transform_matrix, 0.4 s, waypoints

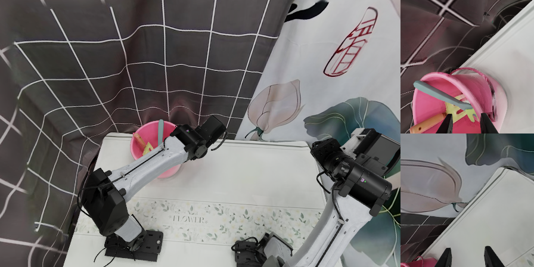R 255 -319 349, 74 -2 -67, -49 -69 -53, 34. L 327 78 210, 60 26 -76, -46 -67 -59, 30. Camera -86 5 913, 53 3 -85, 10 -99 2
right matrix: 0.453 -0.494 0.742 0.255 -0.723 -0.690 -0.017 -0.319 0.521 -0.529 -0.670 0.349; gripper: 0.034
left matrix: 0.660 -0.457 0.596 0.327 -0.697 -0.669 0.259 0.078 0.281 -0.586 -0.760 0.210; gripper: 0.030

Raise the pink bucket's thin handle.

right matrix: 0.454 -0.494 0.741 0.255 -0.723 -0.691 -0.017 -0.319 0.520 -0.528 -0.671 0.348; gripper: 0.035
left matrix: 0.609 -0.544 0.577 0.330 -0.743 -0.134 0.656 0.060 -0.279 -0.828 -0.486 0.156; gripper: 0.021
